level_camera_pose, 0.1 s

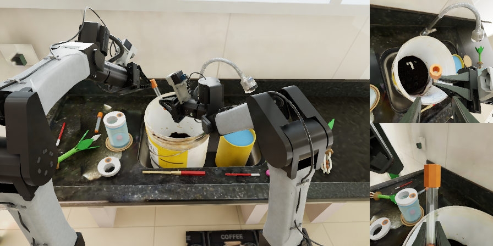R -53 486 576, -83 21 52, 54 5 84, 13. L -110 415 562, 59 64 49, 80 -52 -29, 41. Camera 702, 3 71 70, 100 -4 0
R487621394417521552554505584013 L473604390559564549580448471041

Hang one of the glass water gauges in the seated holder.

R487621394417520552554505584007 L473604390559564549580448471040
